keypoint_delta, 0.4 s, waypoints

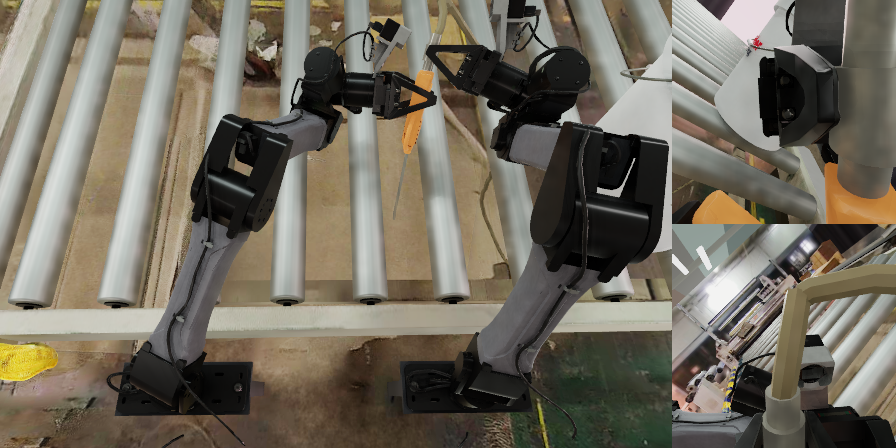R 169 464 493, -89 -10 44, 25 71 66, 24. L 170 534 466, 98 -10 -17, -20 -67 -72, 92. Camera 698, 2 92 39, 100 -2 0

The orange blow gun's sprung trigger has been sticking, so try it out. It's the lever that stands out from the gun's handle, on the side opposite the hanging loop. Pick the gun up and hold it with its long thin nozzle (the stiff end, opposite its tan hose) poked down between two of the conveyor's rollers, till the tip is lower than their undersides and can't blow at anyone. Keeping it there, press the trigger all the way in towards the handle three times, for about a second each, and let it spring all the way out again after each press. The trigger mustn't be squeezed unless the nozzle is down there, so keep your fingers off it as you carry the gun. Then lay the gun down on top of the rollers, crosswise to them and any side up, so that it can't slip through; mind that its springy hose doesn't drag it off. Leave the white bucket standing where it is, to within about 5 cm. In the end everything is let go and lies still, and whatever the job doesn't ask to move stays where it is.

R505505502510518522499483491 L501499499507528529491471470
